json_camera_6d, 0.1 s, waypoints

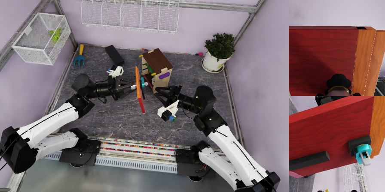R 58 -16 663, -90 -34 27, 5 -69 -72, 25. L -48 -42 643, 99 -13 -6, -12 -49 -86, 28. Camera 888, 2 -50 -87
{"right": {"position": [0.058, -0.016, 0.663], "rotation": [-0.431, 0.640, -0.636, 0.049, -0.688, -0.724], "gripper": 0.025}, "left": {"position": [-0.048, -0.042, 0.643], "rotation": [-0.087, -0.861, 0.502, -0.115, -0.492, -0.863], "gripper": 0.028}}

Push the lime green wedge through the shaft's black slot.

{"right": {"position": [0.071, -0.019, 0.674], "rotation": [-0.556, 0.435, -0.708, 0.253, -0.724, -0.642], "gripper": 0.025}, "left": {"position": [-0.048, -0.041, 0.644], "rotation": [-0.080, -0.862, 0.501, -0.122, -0.491, -0.863], "gripper": 0.000}}
